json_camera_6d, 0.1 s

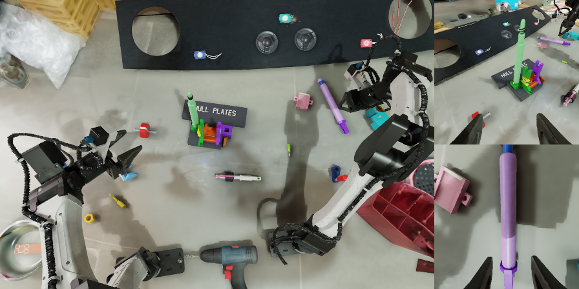R 447 -136 845, -20 12 97, 95 -22 22, 42. L -227 -8 638, 64 -55 54, 73 65 -21, 59. Camera 829, 0 -31 -95
{"right": {"position": [0.447, -0.136, 0.845], "rotation": [-0.235, -0.970, 0.067, 0.952, -0.215, 0.218], "gripper": 0.042}, "left": {"position": [-0.227, -0.008, 0.638], "rotation": [0.234, -0.525, -0.818, 0.729, 0.652, -0.209], "gripper": 0.059}}

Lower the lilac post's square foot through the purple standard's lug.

{"right": {"position": [0.447, -0.136, 0.845], "rotation": [-0.234, -0.970, 0.068, 0.952, -0.215, 0.218], "gripper": 0.042}, "left": {"position": [-0.227, -0.008, 0.638], "rotation": [0.235, -0.523, -0.819, 0.729, 0.652, -0.207], "gripper": 0.060}}
